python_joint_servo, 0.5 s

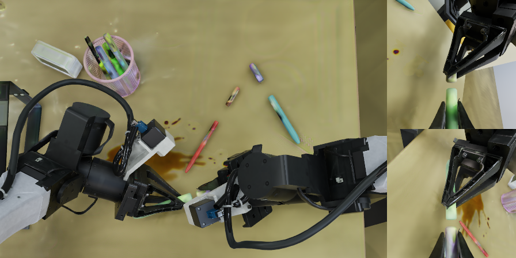R joints 75 91 44 7 4 -24, 122 4 103, 27 72 -64, 93 -3 36, 14. L joints -45 101 50 -15 63 7, 129 58 100, -50 -76 -41, -65 2 76, 13. Camera 5 2 873, 28 -1 -96, -32 -94 -8
right.servo_j([1.303, 1.590, 0.773, 0.116, 0.071, -0.426])
right.gripper.move(0.014)
left.servo_j([-0.787, 1.767, 0.874, -0.261, 1.105, 0.126])
left.gripper.move(0.013)

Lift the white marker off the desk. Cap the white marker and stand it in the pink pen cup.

right.servo_j([1.308, 1.599, 0.793, 0.129, 0.059, -0.422])
right.gripper.move(0.000)
left.servo_j([-0.818, 1.784, 0.894, -0.199, 1.089, 0.076])
left.gripper.move(0.000)
